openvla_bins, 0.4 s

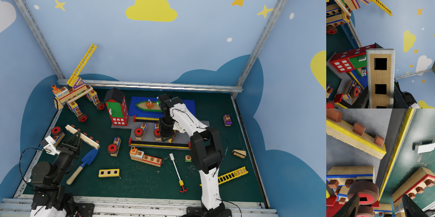R -2 139 923, -23 64 73, 16 76 -63, 62. L -359 114 744, 27 -82 51, 21 -47 -86, 31. Camera 901, 3 -62 -78

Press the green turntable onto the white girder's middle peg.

146 142 119 149 106 85 171 171 127 121 132 165 166 0
